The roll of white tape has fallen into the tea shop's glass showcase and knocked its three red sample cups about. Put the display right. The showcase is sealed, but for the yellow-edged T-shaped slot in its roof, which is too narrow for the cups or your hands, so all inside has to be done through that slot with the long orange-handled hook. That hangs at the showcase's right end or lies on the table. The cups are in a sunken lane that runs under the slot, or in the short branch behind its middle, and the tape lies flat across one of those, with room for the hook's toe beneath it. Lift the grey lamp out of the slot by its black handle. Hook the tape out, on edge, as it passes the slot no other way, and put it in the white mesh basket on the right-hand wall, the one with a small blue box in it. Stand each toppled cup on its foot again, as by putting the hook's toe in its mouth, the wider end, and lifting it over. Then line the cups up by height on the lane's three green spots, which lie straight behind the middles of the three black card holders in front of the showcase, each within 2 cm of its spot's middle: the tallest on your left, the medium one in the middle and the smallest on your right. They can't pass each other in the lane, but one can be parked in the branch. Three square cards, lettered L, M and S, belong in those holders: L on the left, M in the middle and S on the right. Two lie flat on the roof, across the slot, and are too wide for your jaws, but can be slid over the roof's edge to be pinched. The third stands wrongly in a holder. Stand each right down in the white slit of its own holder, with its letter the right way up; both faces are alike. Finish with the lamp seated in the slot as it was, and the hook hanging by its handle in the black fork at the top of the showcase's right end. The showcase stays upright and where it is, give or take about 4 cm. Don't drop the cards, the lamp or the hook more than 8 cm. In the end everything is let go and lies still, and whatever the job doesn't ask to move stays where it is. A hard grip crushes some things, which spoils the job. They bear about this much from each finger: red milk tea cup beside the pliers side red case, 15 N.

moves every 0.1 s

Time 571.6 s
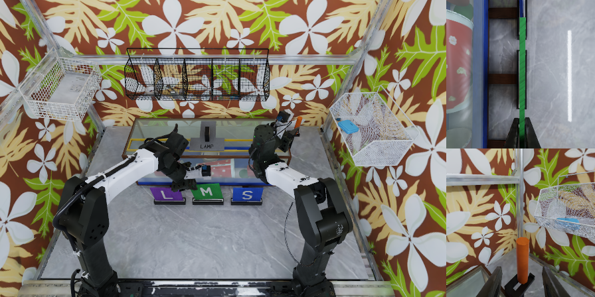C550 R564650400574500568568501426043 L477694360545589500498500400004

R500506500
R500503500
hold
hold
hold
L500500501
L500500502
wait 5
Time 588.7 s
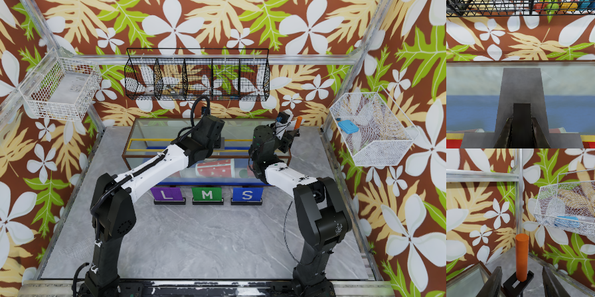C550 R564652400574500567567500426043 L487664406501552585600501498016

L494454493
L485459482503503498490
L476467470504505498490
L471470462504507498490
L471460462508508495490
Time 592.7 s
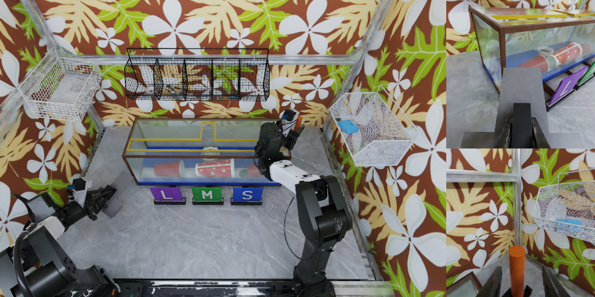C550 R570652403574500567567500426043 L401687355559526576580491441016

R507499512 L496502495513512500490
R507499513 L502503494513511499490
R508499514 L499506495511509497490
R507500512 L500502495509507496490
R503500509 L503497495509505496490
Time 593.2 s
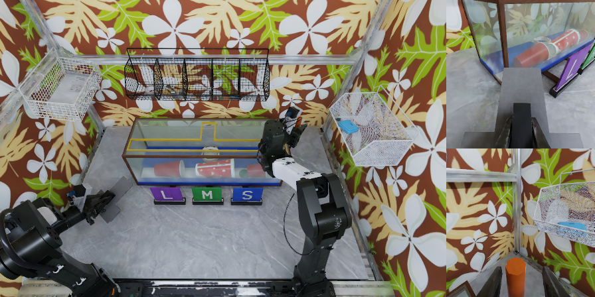C550 R573652406574500567567500426043 L397696355565525572574498433016

R500500507 L506493495509504495490
R499499506 L507494496508502493490
R500499506 L506494496507502492490
R500499505 L506493496506501492490
R500500504 L505493497506501492490
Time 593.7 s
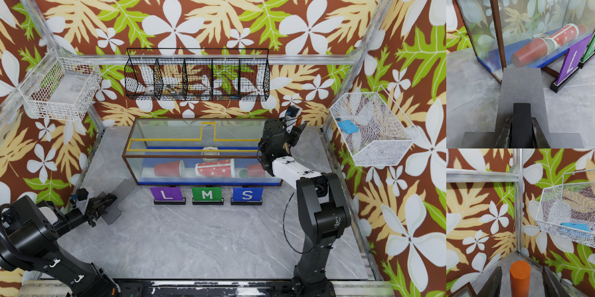C550 R573651407574500568568500426043 L398700354567524571573500431016

R501501502 L505492497506501492490
L505494497505501492490
L506491496505501492490
L506488496505500492490
L506486496505500492490
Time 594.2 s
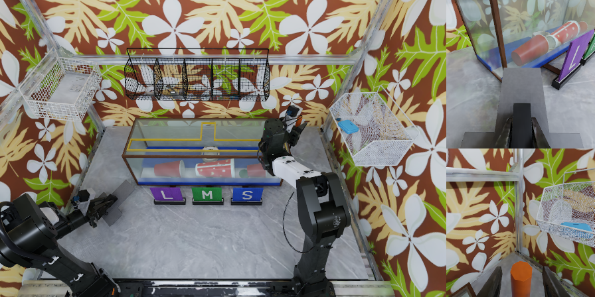C550 R573652407574500568568500426043 L397703355567524571572502431016

L506485496505500492490
L505484497505500491490
L505483496504501491490
L505484497504501492490
L504486498503501494490
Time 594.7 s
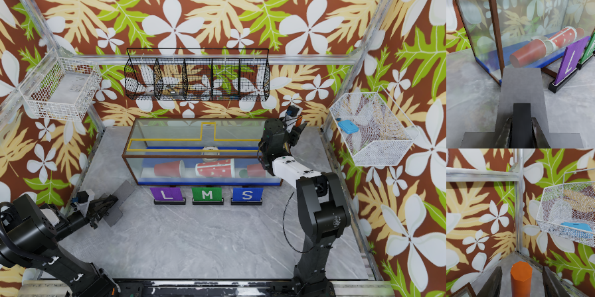C550 R573652407574500568568500426043 L398701354568520571573499431016

L502488500504501496490
L501491500503500498490
L499495501
L499497501
hold
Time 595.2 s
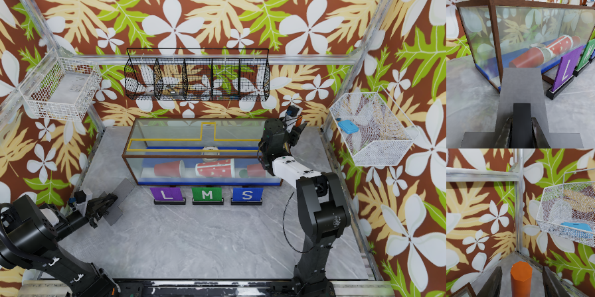C550 R573652407574500568568500426043 L399698353568515571572499431016

L499502501
L499502501
L499502500
L500502500
L500502499
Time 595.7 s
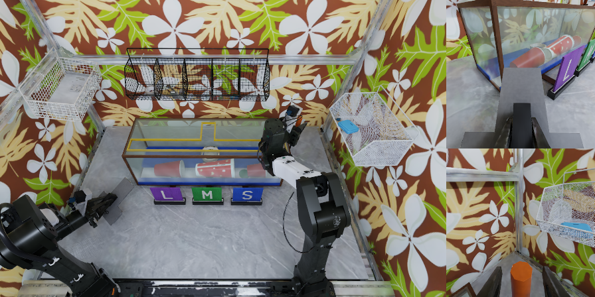C550 R573652407574500568568500426043 L399698354568515572572499431016

L501502499
L501502499
L501502499
L501502499
R500499500500499500460 L501502499
R500500500500499500460
R500499500500499500478
R500500500500500500483
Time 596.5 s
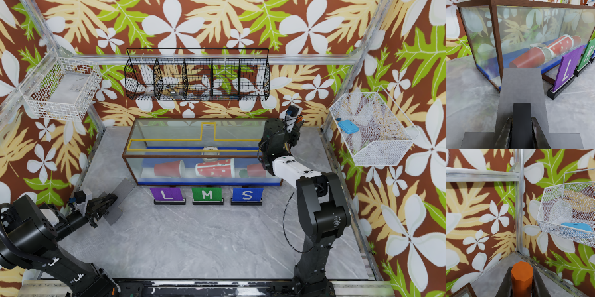C550 R573652407573500568568500427018 L399698354568515572573499431016

R499500499500500500483
R500500499500500500483
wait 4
R499495500
R499491500499499499490
R503488501499497499490
R507486502500496499490
R514485501499495500490
R520483500500495500490
R521477499500496500490
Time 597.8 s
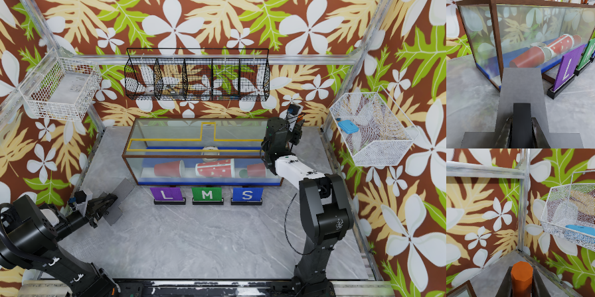C550 R574652409569504572572495431018 L399699354568516572573499431016

R524470496
R525460495503500501490
R526451494504502501490
R528434492505502501490
R529436490508504501490
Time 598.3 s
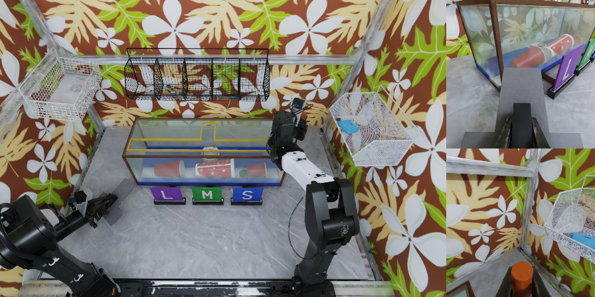C550 R578645410566508575575492435018 L399699354568516572573499431016

R524429489507502501490
R507438491503497500490
R500440496499493500490
R500438495498491500490
R501435492498490500490
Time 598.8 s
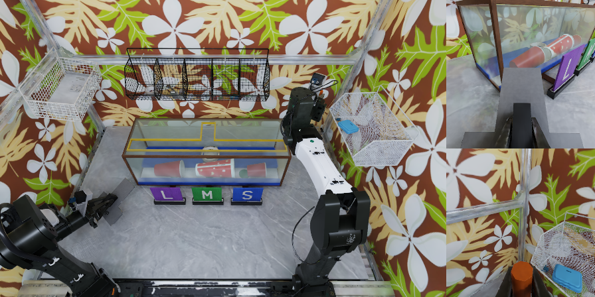C550 R583621409563505577577497437018 L399699354568516572573499431016

R500435490498489500490
R497439490498487500490
R490447491498486500490
R484456493498485500490
R471472496498484500490
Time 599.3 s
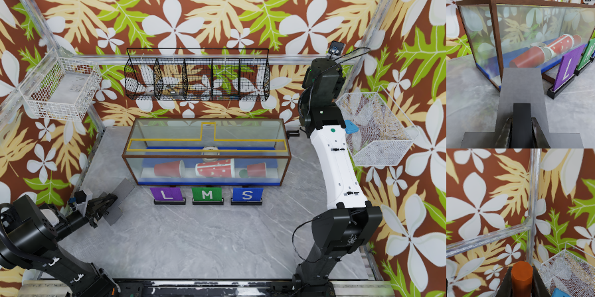C550 R582595406552501586586501448018 L399699354568516572573499431016

R462486500497483499490
R454500504496482499490
R447502503496481499490
R454497500498483500490
R455494498499483500490
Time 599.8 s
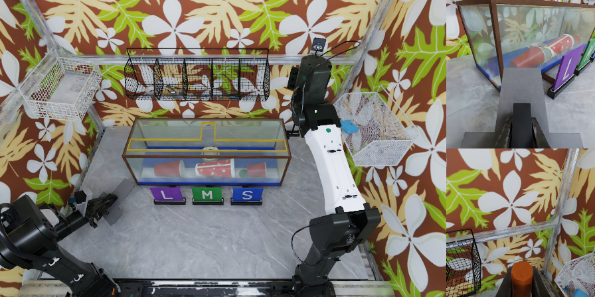C550 R566596407533507594595498467018 L399699354568516572573499431016

R456491497500483500490
R454489496501483500490
R451490497501481500490
R450491498500481501490
R455492499500482501490
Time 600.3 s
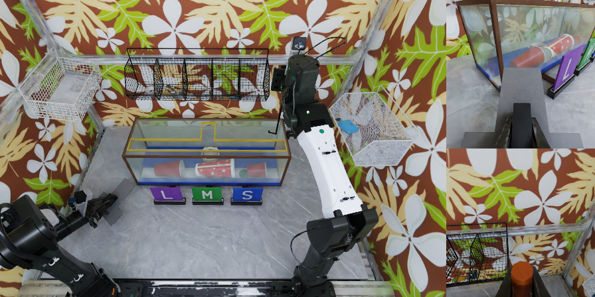C550 R549594407511508599599499489018 L399699354568516572573499431016

R453494502500481501490
R451499505499480501490
R455501506499482500490
R453500507500481501490
R452498506501480501490
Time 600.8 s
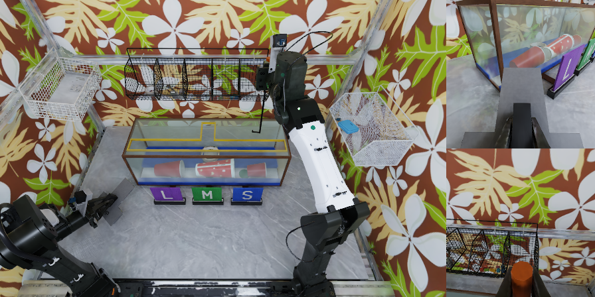C550 R533594409489509599599500511018 L399699354568516572573499431016

R458495505502482502490
R455493503503480502490
R452492502504479503490
R460491500505482503490
R457492497506480503490
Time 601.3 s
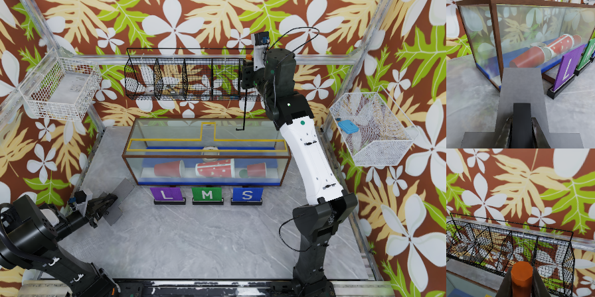C550 R519594411467507594594502533018 L399699354568516572573499431016

R454490495508479504490
R449489494510476504490
R444493493510474504490
R446498493509474503490
R448501493509475502490
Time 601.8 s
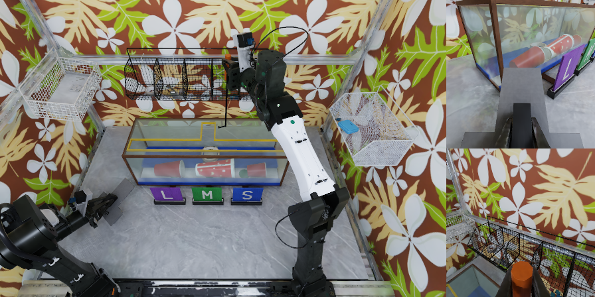C550 R502592409442498582582502558018 L399699354568516572573499431016

R452504492509475501490
R455505491508475500490
R464512491508473499490
R472517491507472498490
R480521492507471497490
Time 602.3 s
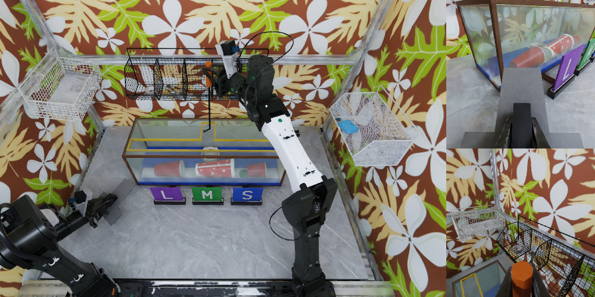C550 R489597407420495560560498580018 L399699354568516572573499431016

R486527494506472496490
R490534498505473496490
R489538498505473496490
R490540498505473497490
R492541499506474497490
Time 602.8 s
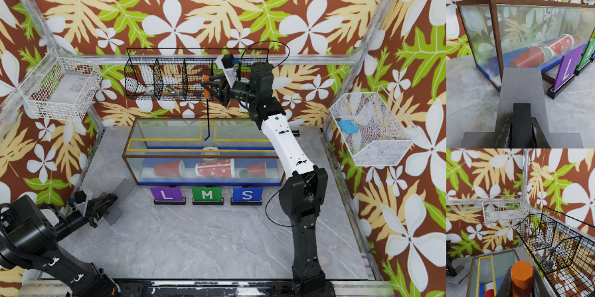C550 R486612409405497532532496595018 L399699354568516572573499431016

R495540500506477499490
R498538501507479500490
R499524498506484500490
R500525499504487500490
R501524501503489500490
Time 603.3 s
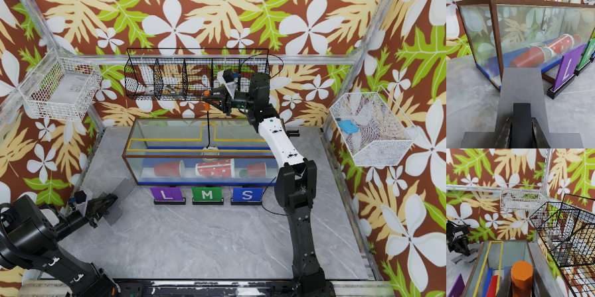C550 R486627411401497511512493599018 L399699354568516572573499431016

R501518501503491501490
R501521503501493501490
R500520504500495500490
R500518503500496500490
R500516503499497500490
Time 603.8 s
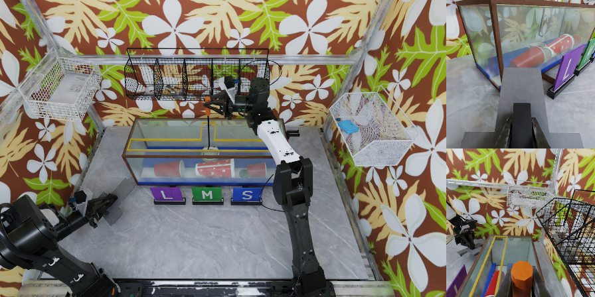C550 R486633412400497503504492600018 L399699354568516572573499431016

R500516504
R500516505498498500490
R500518506497498499490
R499521507496499499490
R500519506496499499490
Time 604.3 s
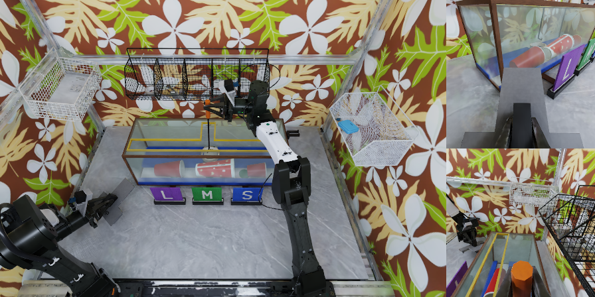C550 R486637412400497501501492600018 L399699354568516572573499431016

R500515505
R500511504
R500511504
R500511504
R500510504
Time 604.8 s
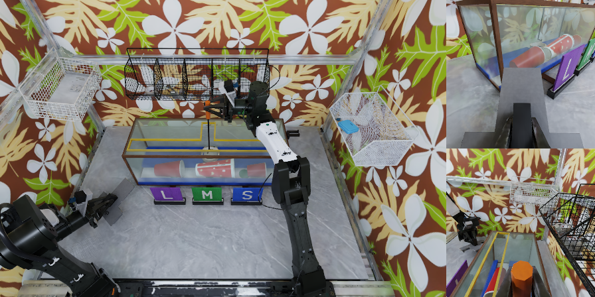C550 R486638412400497500500492600018 L399699354568516572573499431016

R500510504
R500510504
R500510504
R500507503
R500504502
